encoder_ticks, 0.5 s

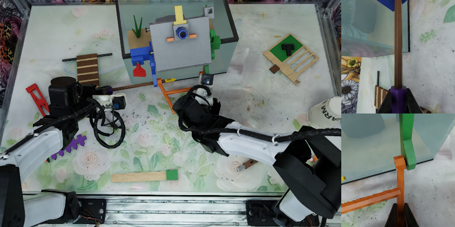R joints 48 101 48 4 39 41, 345 -75 61, 81 -4 -58, -9 -99 -6, 10. L joints -5 81 30 11 20 78, 354 215 75, 69 -41 -60, -69 -13 -71, 20. Camera -1 3 844, 34 2 -94, 1 -100 -2
2598,3198,2593,2090,2497,2509,10,1989,2970,2391,2178,2276,2941,20

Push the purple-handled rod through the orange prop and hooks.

2598,3198,2592,2088,2503,2509,0,1935,2984,2401,2191,2219,2904,0
